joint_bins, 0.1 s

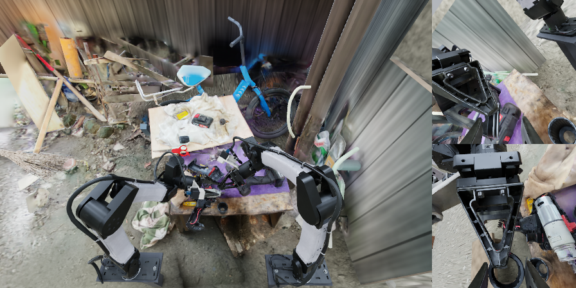R joints 24 107 80 -58 -60 -32, 266 -28 161, -31 81 -49, 73 -13 -68, 35. L joints -28 100 41 37 70 66, 252 -3 155, -15 -98 -13, -68 20 -71, 37. Camera -120 -12 852, 66 2 -75, 2 -100 -1

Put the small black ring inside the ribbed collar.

128 128 128 128 128 128 82 128 128 128 128 128 128 102
